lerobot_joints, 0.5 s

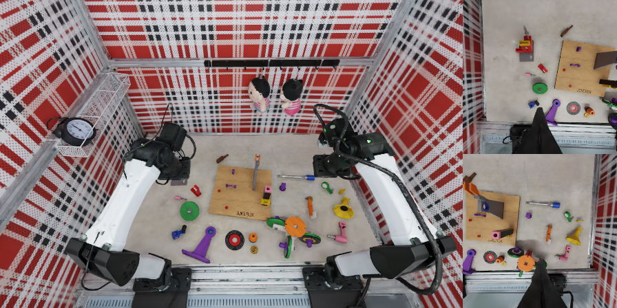R joints 12 81 97 -86 5 12, 279 -257 292, 35 -1 -94, -1 -100 0, 0. L joints -18 80 94 -81 -8 -16, 284 237 288, 39 1 -92, 0 -100 -1, 0. Camera -126 56 880, 64 0 -77, -1 -100 0
{"right_j1.pos": 12.1, "right_j2.pos": 80.9, "right_j3.pos": 96.9, "right_j4.pos": -85.7, "right_j5.pos": 4.6, "right_j6.pos": 11.8, "right_grip.pos": 0, "left_j1.pos": -17.8, "left_j2.pos": 79.8, "left_j3.pos": 93.8, "left_j4.pos": -81.5, "left_j5.pos": -7.8, "left_j6.pos": -16.3, "left_grip.pos": 0}

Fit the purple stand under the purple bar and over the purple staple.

{"right_j1.pos": 12.1, "right_j2.pos": 80.9, "right_j3.pos": 96.9, "right_j4.pos": -85.7, "right_j5.pos": 4.6, "right_j6.pos": 11.8, "right_grip.pos": 1, "left_j1.pos": -18.2, "left_j2.pos": 81.4, "left_j3.pos": 97.2, "left_j4.pos": -86.4, "left_j5.pos": -6.4, "left_j6.pos": -16.8, "left_grip.pos": 0}
